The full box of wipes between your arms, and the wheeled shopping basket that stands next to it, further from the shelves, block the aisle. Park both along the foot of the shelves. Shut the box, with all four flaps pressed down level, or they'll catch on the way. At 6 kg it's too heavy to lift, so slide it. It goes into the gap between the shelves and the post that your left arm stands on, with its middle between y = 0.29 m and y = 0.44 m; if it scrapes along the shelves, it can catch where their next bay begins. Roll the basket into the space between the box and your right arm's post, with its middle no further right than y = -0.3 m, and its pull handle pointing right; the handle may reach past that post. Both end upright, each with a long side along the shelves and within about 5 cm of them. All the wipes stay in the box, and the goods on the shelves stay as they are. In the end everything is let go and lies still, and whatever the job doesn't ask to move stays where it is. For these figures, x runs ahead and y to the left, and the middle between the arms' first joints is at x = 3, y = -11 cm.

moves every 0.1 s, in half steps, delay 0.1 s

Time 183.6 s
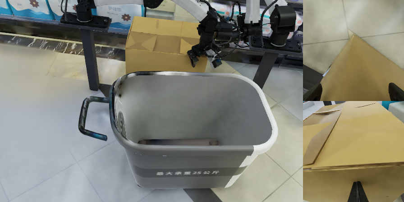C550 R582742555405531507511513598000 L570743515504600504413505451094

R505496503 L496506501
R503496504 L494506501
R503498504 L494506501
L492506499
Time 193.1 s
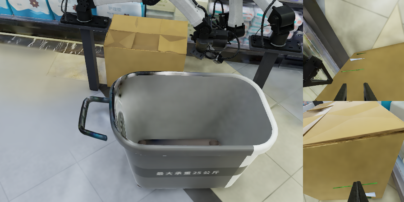C550 R562746564405530505511518598000 L569741530513583553450552431020

L479536562547464475490
L484530563548464472494
L485524561546468473495
L487520557543470475500
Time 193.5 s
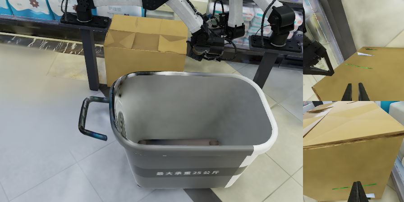C550 R562746565405529505511517598000 L567744537513571570468569435008

L479518550537474480500
L481518535530482487500
L473520535527484494495
L473522535526486496495
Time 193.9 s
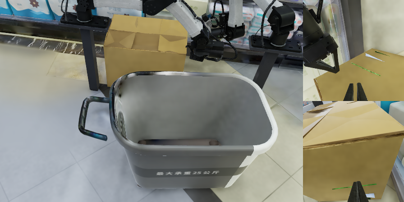C550 R562746565405529505511517598000 L568743541513561578482579441000

L471522537526486496500
L467524537526486498500
L467524537526486498500
L471524533524488500500
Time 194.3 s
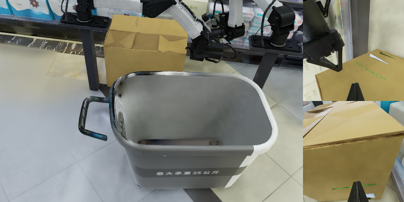C550 R562746565405529505511517598000 L568743544511556582491583445000

L471522525521492503500
L473520520517494505500
L472520516515496508500
L474520516513496508500
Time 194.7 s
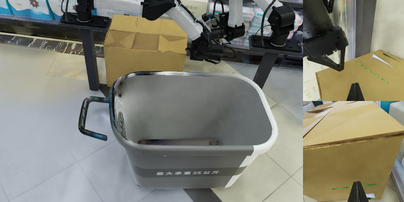C550 R562746565405529505511517598000 L567743545510553584494585447000

L474524516513498508500
L474524512512498510500
L481516509509500507500
L491504505505500503500
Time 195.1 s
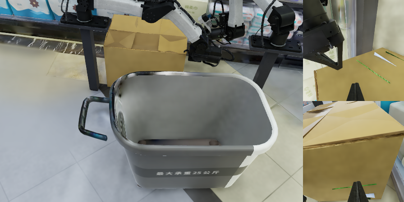C550 R562746565405529505511517598000 L564747547507549587491587452000

L500494502
L502494500
L504494499
L508492499
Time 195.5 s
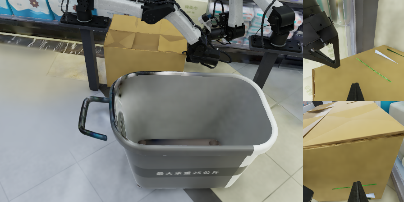C550 R562746565405529505511517598000 L563747547506548588490588453000

L510490498
L512488498
L512488498
L512488498
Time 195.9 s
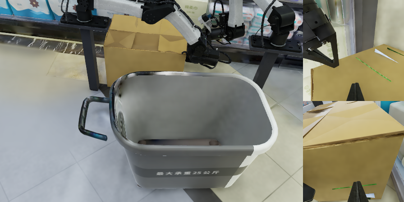C550 R562746565405529505511517598000 L562748547506548588489588453000

L514486498
L512486498
L510490496
L506494497
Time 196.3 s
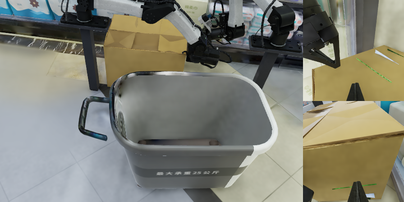C550 R562746565405529505511517598000 L563746547507548588491588453000

hold
hold
hold
R493500479499488506500 L495500479502498498500
R484500460500476510500 L490498459503496495500
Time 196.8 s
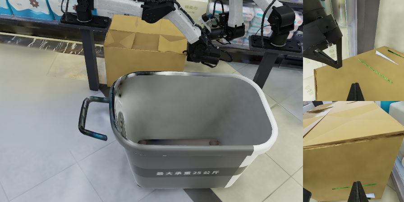C550 R562746564404529505510517598000 L564746547507548588492588453000

R477500441499464516500 L488500463503496495500
R475504429499456520500 L474522474505498503500
R475512415497452521500 L452548489507500517500
R479522404493452517500 L452550501507498519500
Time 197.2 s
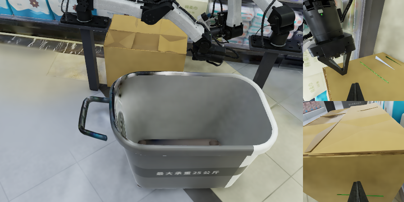C550 R558743560403520490493514599000 L568739542511548587501588452000

R486526421492464511500 L448550504507498517500
R485524446491476505500 L442550507504498516500
R489520467494488503500 L433548512506498523500
R488518478498492500500 L441534511506500523500
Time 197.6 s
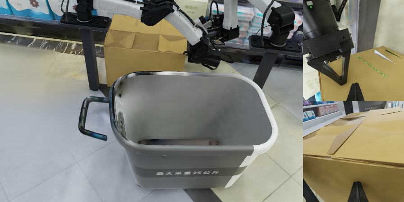C550 R555743554404515478480514597000 L561746543507547588494589454000

R485514482502494502500 L443518511505500532500
R480512489505496503500 L425522514507500543500
R474508492509496503500 L409524516509500555500
R469504497511496504500 L394526521510500565500
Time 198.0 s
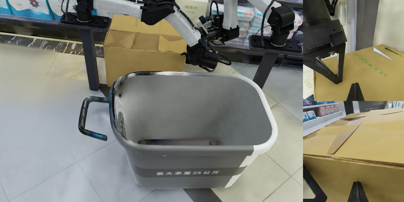C550 R555743554404515478480514597000 L561746543507547588495589454000

R465504495511496504500 L388524519512498565500
R461504494511494504500 L383524518512498565500
R456504493511494504500 L379524515514496565500
R456504489510494502500 L379524513514496565500
R454504489510496502500 L376524511514496565500
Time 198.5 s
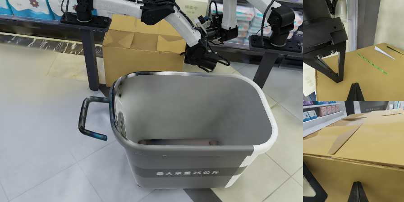C550 R553743554404515476478513597000 L558745543504545589494589455000

R452504489509496503500 L376526511514498563500
R452504489509496503500 L376530511514500563500
R449502488509496503500 L376530511514500563500
R449502488510498502500 L380530509513500561500
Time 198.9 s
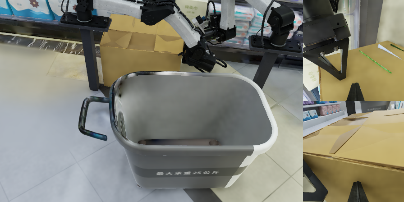C550 R550743553404515475477512597000 L555744543503541591493591459000

R452502489510498502500 L382530508511500559500
R452502489509498503500 L382528510511500557500
R450500490509498503500 L382528508509500557500
R452500489509500503500 L384530510509498557500
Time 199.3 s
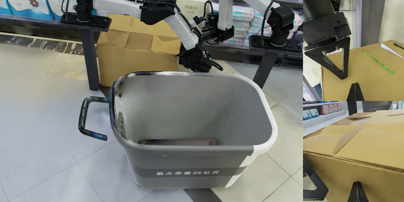C550 R547742552405515474475512596000 L552744541504538593491592463000

R454500493509500503500 L388530511509498555500
R470506487504498501500 L418528507506498540500
R481514479500496500500 L442526503502498528500
R489520471495494497500 L467520497498500514500
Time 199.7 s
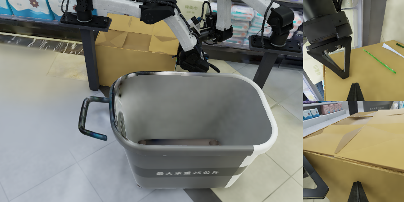C550 R546743551405516473475512596000 L550743541505535593492593465000

R498526462489492496500 L487518492496500503500
R515526477491498493500 L503516504
R531526491491504493500 L519516519
R534526511491514491500 L523514533496500503500
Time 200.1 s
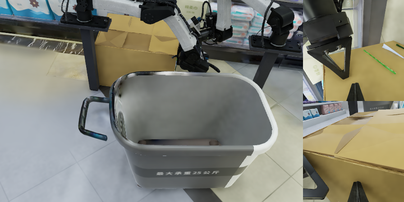C550 R546743551405516473475513596000 L552742541506536593494593465000

R531524528492520489500 L513520545
R524522539494524489500 L495528547499502508500
R515520532495520491500 L501516532
R511518529495518491500 L512502512
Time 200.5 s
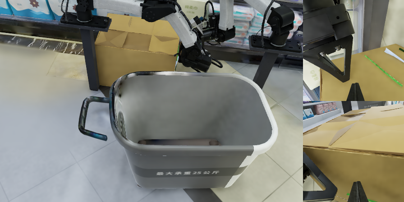C550 R550744555404518481483514598000 L551747548503537593491593464000

R509516529495518493500 L524486500499504494500
R511514529493518493500 L520484497
R509512529493518493500 L514484496
R508510527495516493500 L512486496
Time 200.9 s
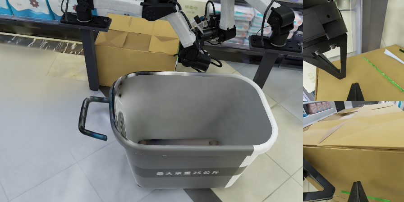C550 R551745558403520486489515598000 L553747548505537593491593463000

R506508527495516495500 L512486496
R506508527495516495500 L510486498
R506506523495514495500 L506490499
R505504519497512496500
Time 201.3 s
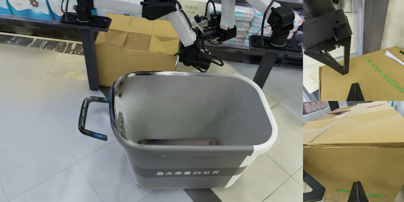C550 R551746561403522491494516599000 L554745548506538592493593463000

R504504516497508496500
R504502512498508498500 L496504501
R504502512496506499500 L496502501
R504502510496506499500
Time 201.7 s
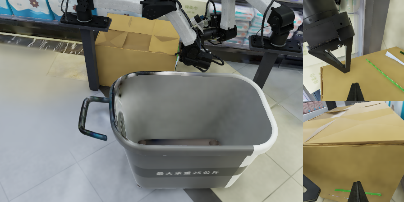C550 R551746561403522492496516599000 L554745548506538592493593463000

R504502510
R501500506
hold
hold
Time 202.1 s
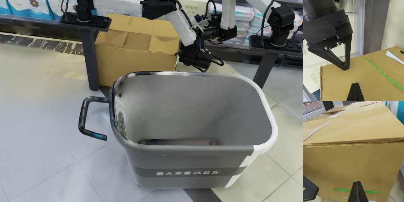C550 R552746562403523494498518598000 L554745548506537593492593463000

hold
hold
R483500507502504500500 L483502493502498500500
R468500515502506498500 L465502483
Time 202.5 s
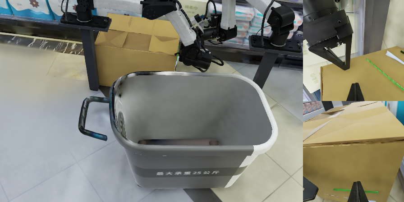C550 R552746563403523495499518598000 L554745548506537593493593463000

R462492518506506501500 L450506492504496510500
R462484518511502504500 L447508496503496518500
R466476513513498506500 L440512503503496532500
R466468515515498508500 L423516512505496544500
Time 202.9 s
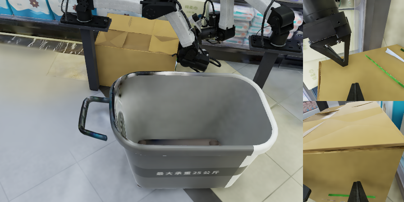C550 R549746565403524498502518598000 L551745548506536593495593464000

R464462518518496509500 L407518516504496554500
R460456518520496511500 L394518519506494562500
R458460517520496513500 L387518518508496562500
R450460518520494513500 L385516516510496561500
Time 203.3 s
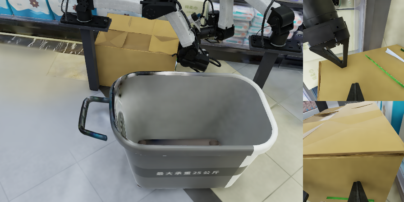C550 R548746565403524498503517599000 L551745548506536593495593465000

R442458517519494515500 L375516515510496561500
R436460518519494515500 L369518516507496560500
R434462516519494515500 L367520517505496558500
R435466512519492517500 L367522519505496558500
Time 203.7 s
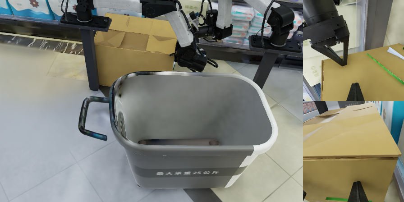C550 R544744567402522498501516599000 L546743547505533594494594467000

R436470508517492516500 L371526518503496558500
R438476506515492516500 L371528518503498558500
R439480501515492516500 L373530518501498559500
R439482495513492516500 L371532518501498559500
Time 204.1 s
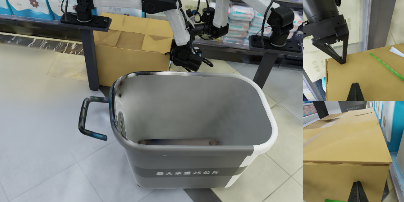C550 R539742569402518496499515599000 L541742548506532595494595468000

R440484491512492514500 L371534518499498559500
R440486489510492515500 L369536518499498559500
R439488487510492515500 L369536518499496561500
R439490485510492515500 L370536520499496561500
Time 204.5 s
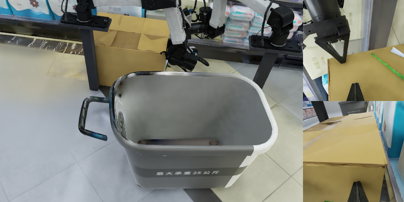C550 R534741571401515495497514599000 L537741549507531595494595469000

R439490483510492515500 L368536521499496561500
R439492483508492515500 L364536521497496559500
R436492482508492515500 L364536521497496561500
R438494479506492515500 L362538521497496561500
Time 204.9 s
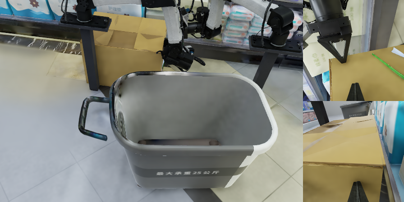C550 R529741572401511493495514599000 L533741549507530595495595470000

R440494477506496513500 L364538521497494561500
R440494477506498511500 L364538523497494561500
R439494475506500511500 L362536523495494561500
R437494475506500511500 L358536524495494561500
